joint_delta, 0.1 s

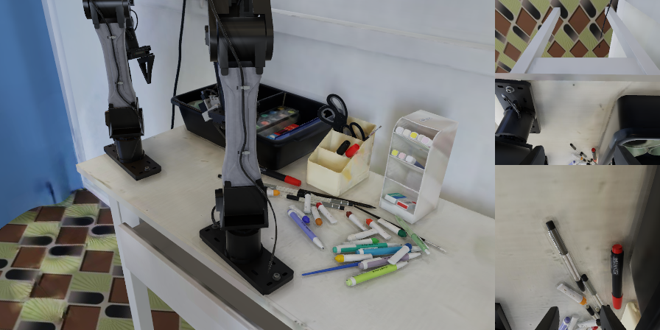R joints 57 95 72 -71 8 -37, 164 -10 97, 6 -13 -99, 100 9 5, 35. L joints 61 88 74 -91 11 -33, 120 392 148, 2 -31 -95, 99 11 -1, 58. Camera -363 -685 530, 55 67 -50, 77 -63 0

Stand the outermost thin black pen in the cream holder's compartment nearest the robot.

R566488399631535406492 L500500500500500500501
